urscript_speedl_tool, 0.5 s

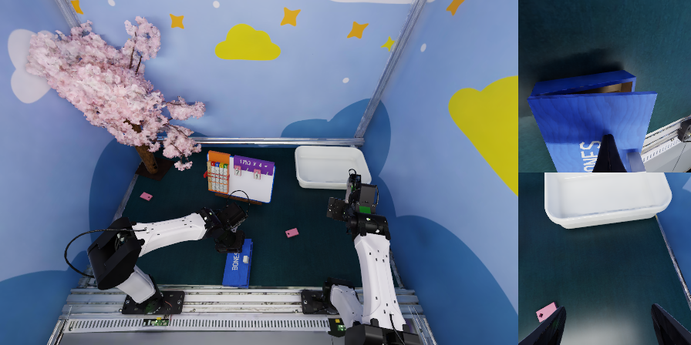R 305 682 400, 13 75 64, 98 0 -21, 78. L -67 836 302, 37 93 -6, 92 -37 -8, 0. Camera 894, 1 78 63, 100 -1 0

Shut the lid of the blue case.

speedl(in_tool([0.000, 0.000, 0.000, 0.00, 0.00, 0.00]), a=5) # right
rq_move(45) # right
speedl(in_tool([-0.001, -0.007, 0.027, 0.01, 0.01, 0.00]), a=5) # left
rq_move(255) # left
